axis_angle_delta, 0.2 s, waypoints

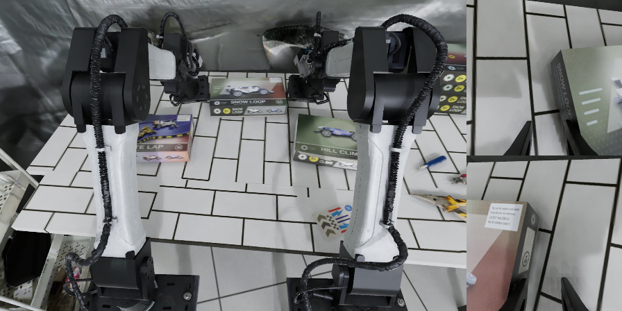R 556 -148 30, 55 30 -78, 19 -95 -23, 34. L 549 127 34, 57 -28 -77, -15 -96 23, 34. Camera -107 3 549, 63 3 -77, 3 -100 -2

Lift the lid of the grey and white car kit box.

right position: -0.5 3.1 4.3; rotation: 0.63 -0.24 0.74 5.8; gripper: 3.4
left position: -0.4 -3.4 3.7; rotation: -0.63 -0.15 -0.76 6.2; gripper: 3.4
